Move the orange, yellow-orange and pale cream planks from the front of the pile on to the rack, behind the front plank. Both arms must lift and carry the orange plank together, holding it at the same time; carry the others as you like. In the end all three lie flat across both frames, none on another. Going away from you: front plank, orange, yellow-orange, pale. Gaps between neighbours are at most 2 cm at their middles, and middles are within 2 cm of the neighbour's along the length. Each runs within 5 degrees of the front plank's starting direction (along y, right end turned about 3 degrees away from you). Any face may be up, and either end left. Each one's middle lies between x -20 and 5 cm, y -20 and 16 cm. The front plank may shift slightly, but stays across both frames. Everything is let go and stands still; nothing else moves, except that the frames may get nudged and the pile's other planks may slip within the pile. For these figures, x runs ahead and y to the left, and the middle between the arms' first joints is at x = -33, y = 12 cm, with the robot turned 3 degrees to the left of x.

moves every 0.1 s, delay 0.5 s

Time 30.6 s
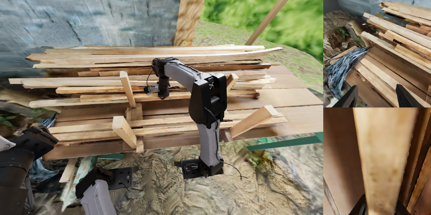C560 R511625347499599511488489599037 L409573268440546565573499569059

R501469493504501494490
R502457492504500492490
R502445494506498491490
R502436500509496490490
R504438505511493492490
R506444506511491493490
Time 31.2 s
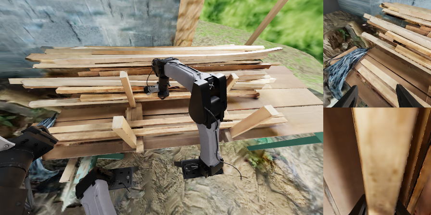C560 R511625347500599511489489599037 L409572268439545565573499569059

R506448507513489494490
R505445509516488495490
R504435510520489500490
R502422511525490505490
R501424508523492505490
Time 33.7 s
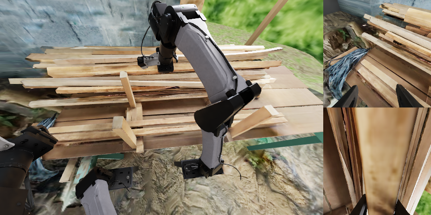C560 R509575354494586550486449585036 L409572268439545565573499569059

R506438465516503506490
R508447459513505505490
R508453451510504504490
R506455459510501504490
R507463463507502504490
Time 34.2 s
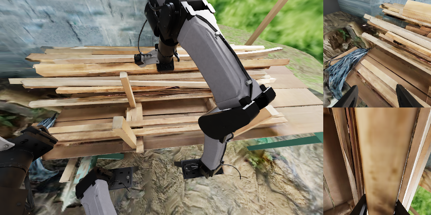C560 R507568347493584554486446583036 L409572267439545565573499569059

R510473466504504504490
R511477471503505504490
R510488473499504503490
R507495476496503503490
R506494480496502504490
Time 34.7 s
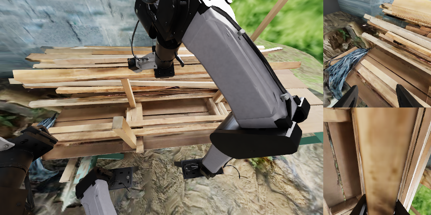C560 R505564331493585552485448584036 L409572267439545565573499569059

R505499480494501504490
R504505480492501503490
R503505482492501502490
R503509483492501502490
R502514485490501502490
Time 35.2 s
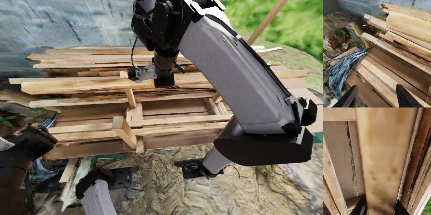C560 R507572322499593538487462592036 L409572268439545565573499569059

R502518487490501501490
R501519493492501502490
R500524496493501502490
R499530498492501502490
R497518501496500502490
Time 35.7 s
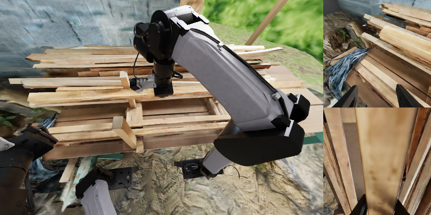C560 R507581316501598522487478597036 L409572268439545565573499569059

R496515503497499503490
R496512503498499503490
R497513501497499503490
R498513501498499502490
R499509502498498502490
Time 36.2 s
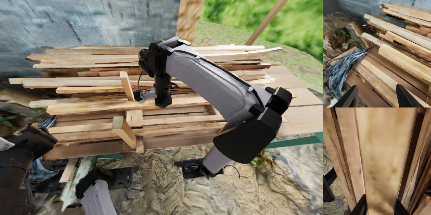C560 R509596311504600504489497599036 L409572268439545565573499569059

R499503502499498502490
R499500503500498502490
R499499501500498502490
R500499500500497501490
R500499500499497501490
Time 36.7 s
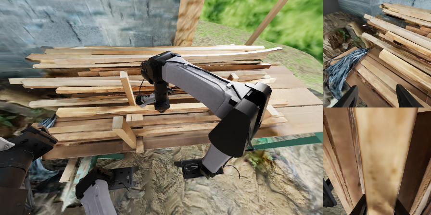C560 R508607311504600496491504599036 L409572268439545565573499569059

R501499500499497501490
R501498500
R501495500
R501491500
R500490501
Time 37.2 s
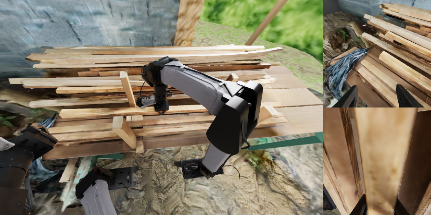C560 R508611311504600493491507599036 L409572268439545565573499569059

R501490500
R501490500
R501489500
R501490500
R501489500
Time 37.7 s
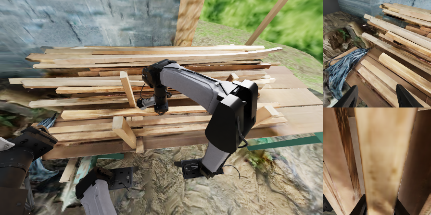C560 R508613311504600492490508599036 L409572268439545565573499569059

R501497501
R501504503500497501490
R502510499500497501490
R501511496501497501490
R500504497502497501490
R498499497503497502490
R496495498504497503490
R499497496503497502490
R501495495503498501490
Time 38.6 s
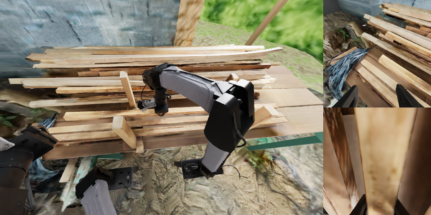C560 R509619310505599490490511599036 L409572268439545565573499569059

R501497495502498501490
R501500495
R501503495
R501506494
R501507494
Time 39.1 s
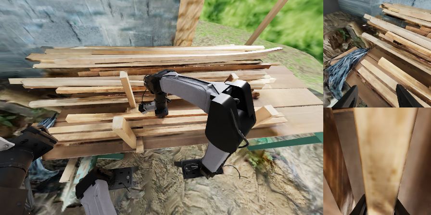C560 R509622309503600491490509599035 L409572268439545565573499569059

R501507494
R501507494499498498490
R501507494498498498490
R501507494498498498490
R501507494498498498490
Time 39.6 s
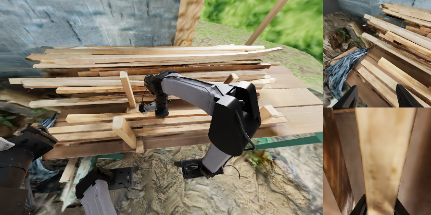C560 R509622309502600494490507599035 L409572268439545565573499569060

R501507494498498498490
R501507494498498498490
R501507494498498498490
R501497495498497498490
R501488495498497498490
R500488494498497498490
R501487493498497498490
R501490492499497498490
R501493492499497498490
R501495492498497498490
R501498492498497498490
R501501491499497498490
R501504491499497498490
R501504491498497498490
R501503491498497498490
R501503491498497498490
R501503491498497498490
R501503491498497498490
R501503491498497498490
R501503491498497498490
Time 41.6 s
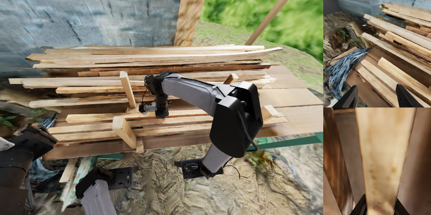C560 R509622309501600494490506599035 L409572268439545565573499569060

R501504491498497498490
R501503491498497498490
R501501496498497498514
R500498502498497498505
R501487501501497500500
R501474500504497503500
R499460500507497505500
R499450501509497507500
R499451509508499503460
R499456517506502499460
R499471526504502498468
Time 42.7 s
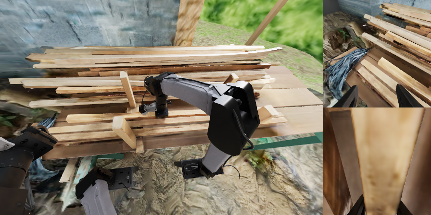C560 R509624309502600493490507599040 L409572268439545565573499569060

R501484531503501497467
R506501525502501497467
R507509518501499497490
R504511510503498498490
R502513507504497499490
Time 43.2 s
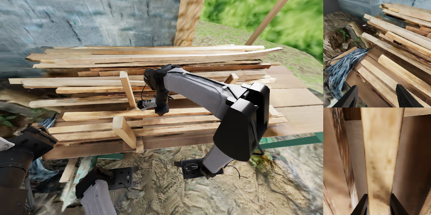C560 R507614312498600499490501599034 L409572268439545565573499569060

R501510505504497499490
R503512499503497498490
R503514495503497498490
R504514490502497497490
R505515487501497496490
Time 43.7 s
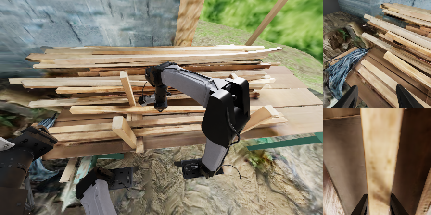C560 R507619319499600497493503600034 L409572268439545565573499569060

R505515489499498495490
R505515486497498495490
R506515483496498495490
R506516481496497495490
R506516478495498494490
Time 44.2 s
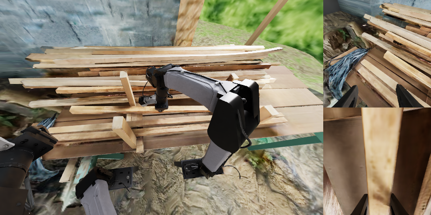C560 R507618319496600503493497600034 L409572268439545565573499569060

R507516475493498494490
R507516474492498494490
R507516474491498494490
R507516474490498494490
R507516474490498494490
